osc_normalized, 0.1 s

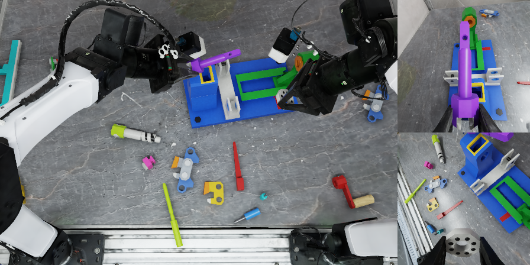R 276 -174 217, 4 54 -84, 84 -48 -27, 39. L 370 15 164, 25 -78 -57, -97 -19 -17, 29. Camera 3 6 815, 32 -1 -95, -1 -100 1

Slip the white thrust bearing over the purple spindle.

[0.081, 0.022, 0.054, 0.071, -0.010, 0.008, 1.00, -0.013, -0.070, 0.002, -0.039, -0.027, -0.033, 1.00]
